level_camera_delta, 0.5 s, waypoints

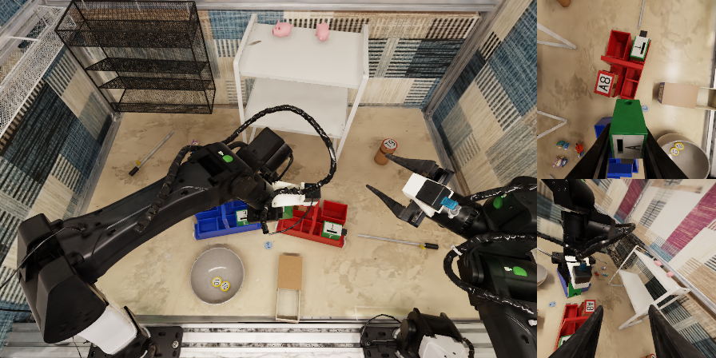R 197 411 257, -78 5 63, 50 -56 66, 59. L 15 571 268, 38 92 14, 0 15 -99, 34. Camera 744, -1 86 52, 100 1 0

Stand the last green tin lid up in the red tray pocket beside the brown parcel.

R498515493491496501501 L539569507515521519489
